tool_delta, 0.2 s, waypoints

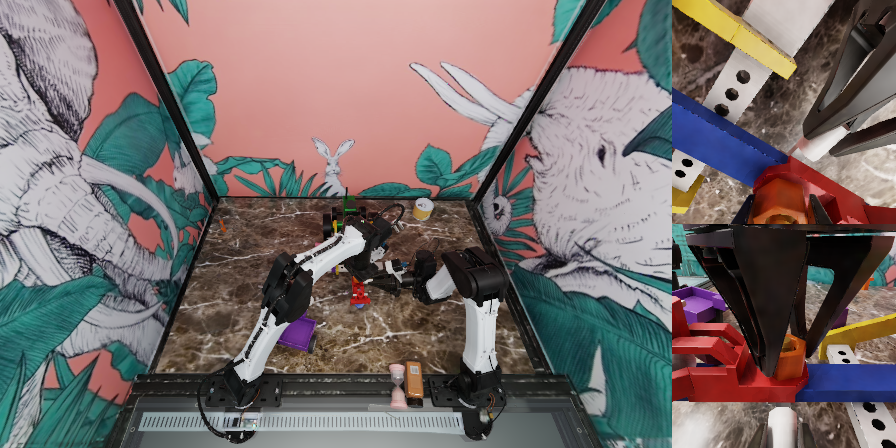R 132 824 431, -100 7 -3, -3 -2 100, 16. L 84 793 430, 1 100 2, 64 1 -77, 28. Camera 880, 1 77 63, 100 -2 0

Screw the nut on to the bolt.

R500500500500500501484 L498500500501499501472
